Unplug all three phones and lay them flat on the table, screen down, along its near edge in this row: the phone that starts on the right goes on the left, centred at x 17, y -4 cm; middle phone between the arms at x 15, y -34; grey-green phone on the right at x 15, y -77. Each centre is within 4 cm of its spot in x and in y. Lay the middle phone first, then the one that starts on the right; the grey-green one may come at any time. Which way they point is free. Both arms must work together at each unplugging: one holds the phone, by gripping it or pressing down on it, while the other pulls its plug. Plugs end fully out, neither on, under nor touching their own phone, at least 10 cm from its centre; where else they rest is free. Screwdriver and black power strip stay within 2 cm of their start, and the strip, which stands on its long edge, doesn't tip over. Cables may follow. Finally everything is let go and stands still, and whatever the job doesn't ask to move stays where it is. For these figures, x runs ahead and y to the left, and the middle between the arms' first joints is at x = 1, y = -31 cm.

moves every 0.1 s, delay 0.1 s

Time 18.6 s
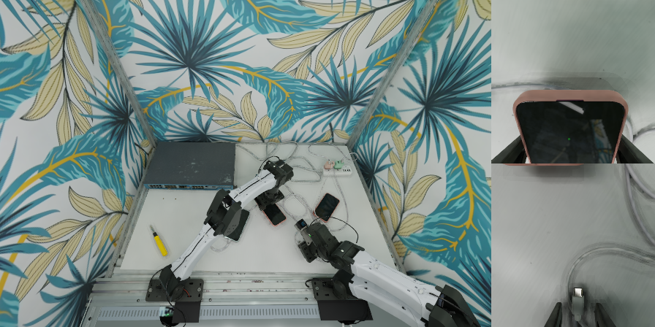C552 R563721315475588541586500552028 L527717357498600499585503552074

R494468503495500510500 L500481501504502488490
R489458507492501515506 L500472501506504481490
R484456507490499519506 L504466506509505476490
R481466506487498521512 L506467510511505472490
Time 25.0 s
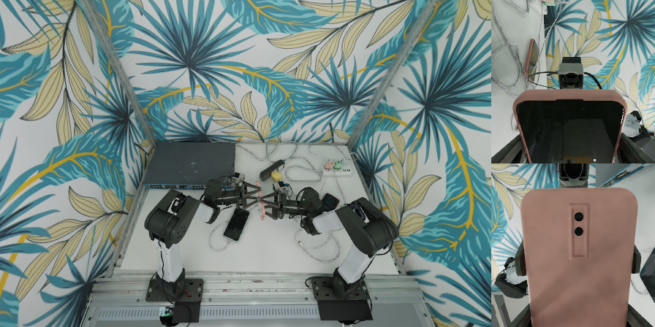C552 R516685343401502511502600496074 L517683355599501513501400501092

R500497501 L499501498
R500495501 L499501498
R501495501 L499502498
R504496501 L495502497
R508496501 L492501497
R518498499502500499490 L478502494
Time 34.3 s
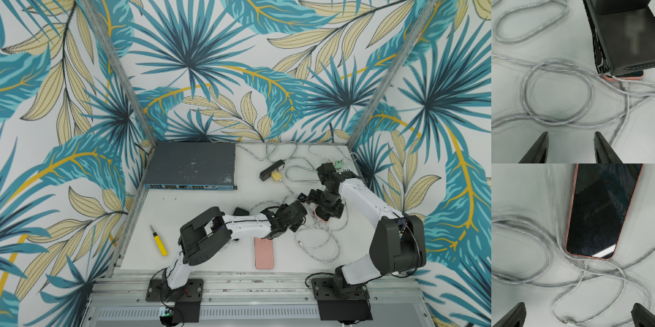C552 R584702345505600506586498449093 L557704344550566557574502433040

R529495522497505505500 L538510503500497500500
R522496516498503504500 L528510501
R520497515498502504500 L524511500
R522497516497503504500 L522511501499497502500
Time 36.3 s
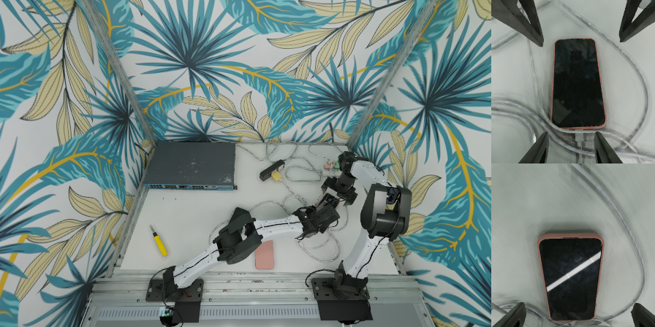C552 R606710363502600498576497435093 L585709345549566557574502433040

R494507501500500503500 L502508499
R494506501500500503500 L501508499
R494506501500500503500 L502507500
R494505501501500503500 L502507500
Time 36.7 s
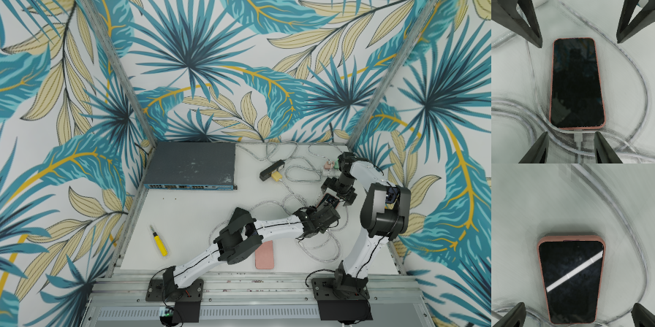C552 R606711363502600497576497435093 L586710345549566557574502433040

R495504501 L501506499
R496503500 L500505499
R498501500
hold
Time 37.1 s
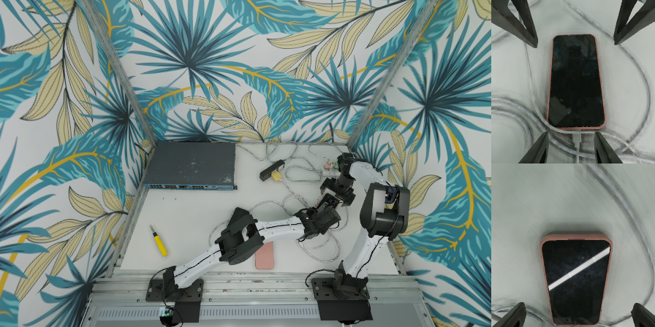C552 R605712363500600498576499435093 L586711345548566557575502434040

hold
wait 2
R500502500
R500505500 L501500500
R500512501 L501501500
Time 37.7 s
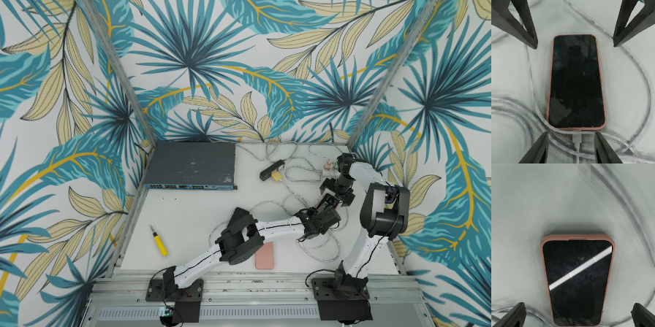C552 R604712363499600498576499435093 L586711345548566558575502434040

R500518501 L501501499
R500522502 L501502499
R501524503 L501502499
R501523504 L502501499
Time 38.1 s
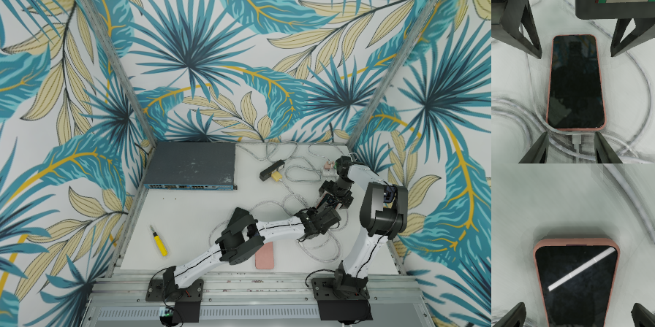C552 R604718362499600497576499435093 L586712345548566558575502434040

R501521504 L502501498
R501515504 L502500498
R501511503 L502501498
R501506503 L502501498
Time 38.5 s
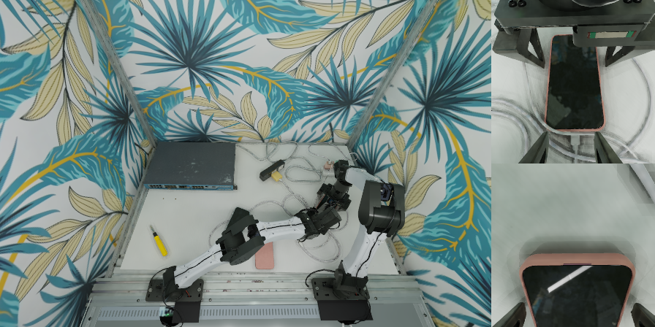C552 R604723363499600498576499435093 L587712345548566558575502434040

R500505502 L502502498
R500504501 L501502499
R500503500 L501501499
R500503500499499500467
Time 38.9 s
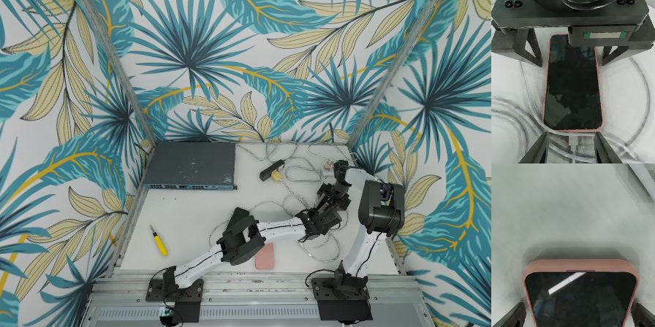C552 R604723363500600499576500435093 L587713344548566557575502434040

R500503499499499500467
R500503500499499500483
R500503500499499500487
R500503500499500500487
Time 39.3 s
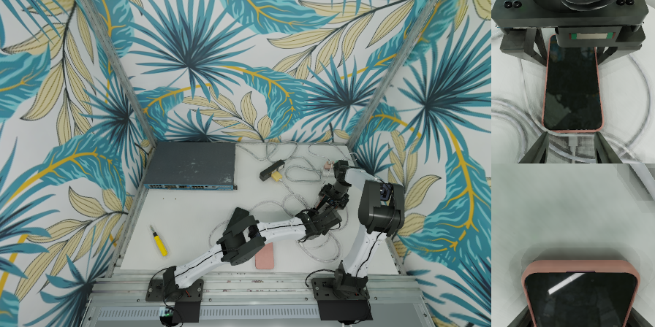C552 R604723363500600499576500435074 L587713344548566558575502434040

R500503500499500500487
R502502502
R504501504
R510497511
R515494518
R518484522505499496490
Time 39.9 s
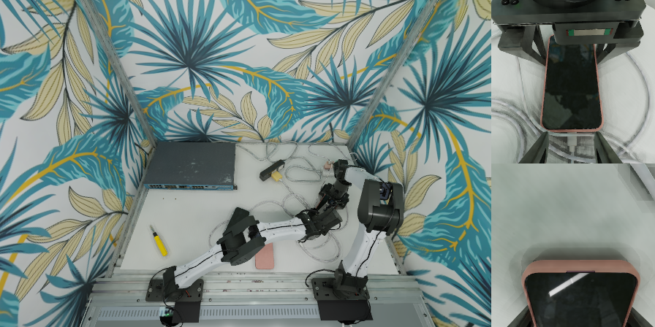C552 R605723364499600495576497435074 L587712344548566558575502434040

R520474526511499493490 L501500501
R517460520517500488490 L501500502
R514449514520500484490 L502500502
R512450511519500486490 L501501502
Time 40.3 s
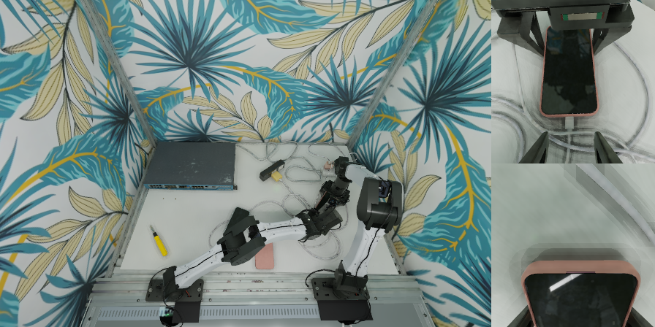C552 R608720368505600502577498436075 L588712344548566558575502434040

R509449510519500486490 L502501504
R508456509518501487490 L503501506
R507464506515502489490 L503501506
R508467506513502491490 L504501509
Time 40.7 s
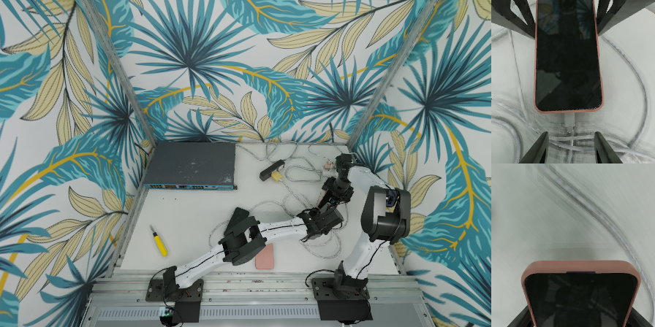C552 R608712367514598514578497437074 L590712345549566558575502434040

R508470508512502492490 L504502511
R508474508510502494490 L503502511
R507476507509502495490 L501503509
R507476507508502496490 L500504510
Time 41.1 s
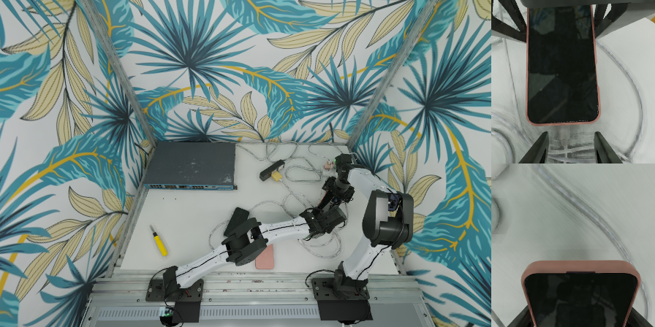C552 R608710368517597517578497437074 L592712346549565558575502434040

R507477507508502496490 L501503511
R507477507508502496490 L500503509
R507476507508502496490 L500504507
R506479507508502496490 L500504506
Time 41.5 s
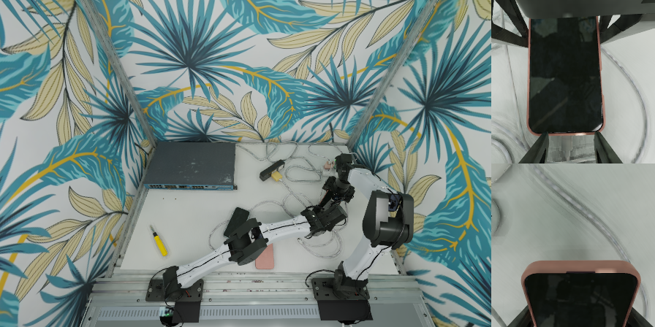C552 R609708368519596519577497436074 L594712348548565558576502435040

R504485506506501497490 L501504506
R502493504503501499490 L499506506
R501499502 L498508505499501503500
R500500502 L497506504
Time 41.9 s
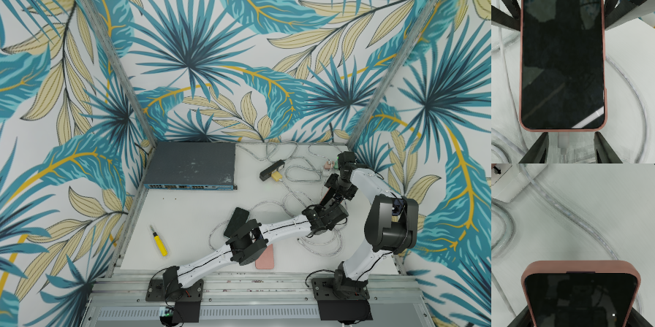C552 R610704369522595523576498435074 L595712349548565559576501435040

L497504504
L497503504
L498502504
L498502503
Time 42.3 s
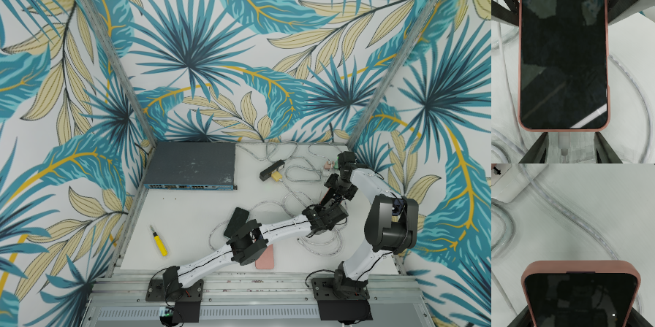C552 R610704369522595523576498435074 L594712350547566559576502435040

L499501502
hold
L501501499
R500503500 L501501498
